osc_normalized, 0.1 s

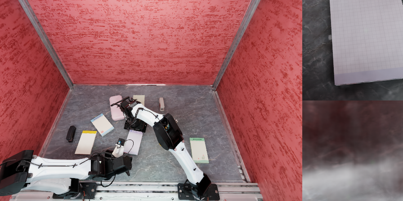R 334 25 17, -3 -1 -100, -17 -99 1, 88. L 157 86 75, 64 -16 -75, -28 -96 -3, 92. Camera -114 -62 882, 63 0 -78, 1 -100 1

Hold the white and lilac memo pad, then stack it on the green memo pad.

[0.000, 0.000, 0.000, 0.000, 0.000, 0.000, -0.09, -0.025, -0.035, -0.024, 0.004, -0.001, 0.002, -1.00]
